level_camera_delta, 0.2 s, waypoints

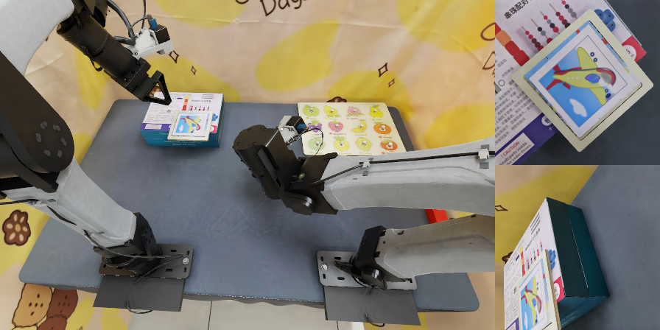R -4 420 342, -28 42 86, 54 81 -22, 41. L -219 348 426, 34 92 21, 72 -11 -68, 91. Camera 558, -1 84 54, 100 1 0

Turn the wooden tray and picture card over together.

R460520503511520516499 L480483488496472486501
